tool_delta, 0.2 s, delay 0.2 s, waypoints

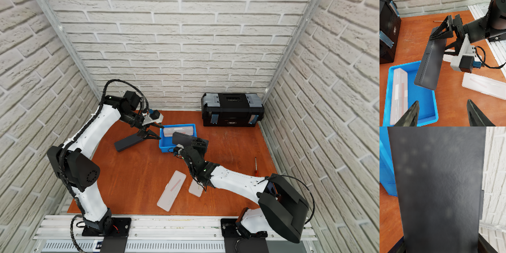R 46 635 389, 7 39 92, 11 -92 39, 68. L -135 537 397, 79 61 -9, -12 2 -99, 60. Camera 800, 1 78 63, 100 -1 0

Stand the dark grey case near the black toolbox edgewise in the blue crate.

R549524476458521493460 L524494537497500498501
